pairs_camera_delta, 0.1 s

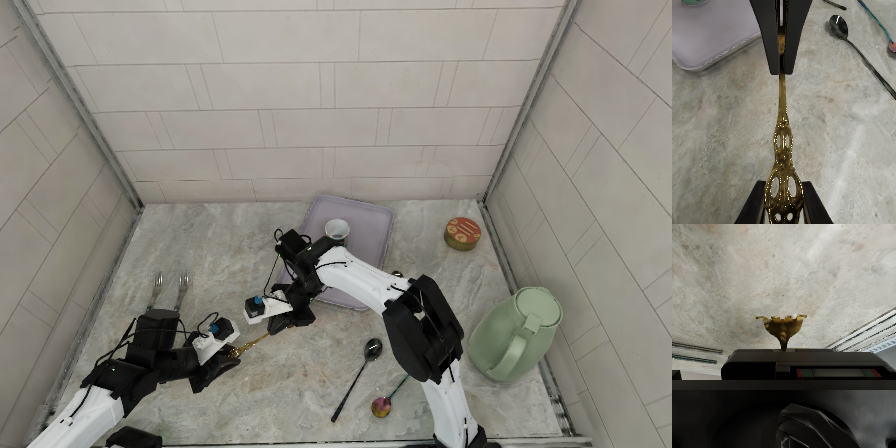R -137 231 813, -57 75 33, 52 64 -57, 5. L -224 284 791, 65 15 75, 51 64 -57, 24. Camera 889, 0 -65 -76

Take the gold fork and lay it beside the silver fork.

R: position x=-2 y=+1 z=-1 rotation rx=-0.1 ry=+0.0 rz=+0.3 grip=-5 | L: position x=+2 y=-8 z=-1 rotation rx=+1.4 ry=+0.3 rz=-1.0 grip=-24
